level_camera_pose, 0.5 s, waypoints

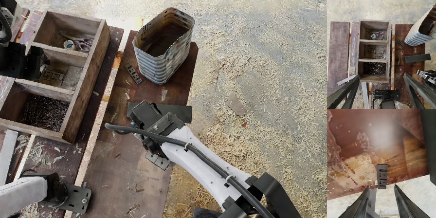R 5 751 117, 0 100 -1, 56 1 83, 50. L -302 485 280, 9 88 46, 98 0 -19, 92. Camera 788, 0 95 32, 100 0 0
R501688279500600499556501583050 L425621320509588546598500481092

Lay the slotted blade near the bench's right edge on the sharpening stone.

R501695279501600499556501583049
